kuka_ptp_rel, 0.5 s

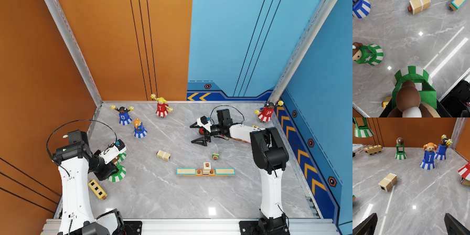R joints 15 126 82 -3 -69 -46, 424 -25 98, -2 97 -26, 100 2 1, 93. L joints 23 64 64 -81 22 68, 196 319 186, 29 -29 -91, -72 -69 -1, 40. Camera -122 63 883, 64 0 -77, 0 -100 0

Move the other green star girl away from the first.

R: GRIP(93.0)
L: PTP_REL {A1 -4.19, A2 4.34, A3 -11.19, A4 16.68, A5 1.96, A6 1.49}
L: GRIP(0.0)
